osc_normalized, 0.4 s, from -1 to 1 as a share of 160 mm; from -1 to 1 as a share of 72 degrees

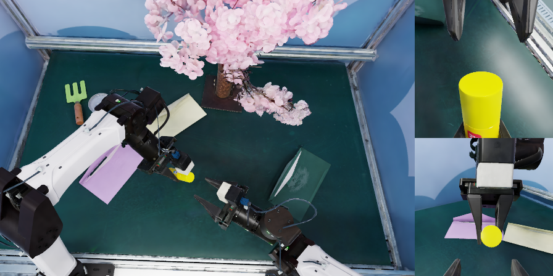R 203 -32 191, 49 87 -3, 87 -49 -1, 46. L 249 38 158, -36 -60 -71, -87 49 2, 24. Camera 41 -32 843, 42 0 -91, 4 -100 2

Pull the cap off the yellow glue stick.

[0.138, 0.194, -0.015, 0.000, -0.003, 0.003, 0.04, 0.000, -0.002, 0.001, 0.000, 0.000, 0.000, 1.00]
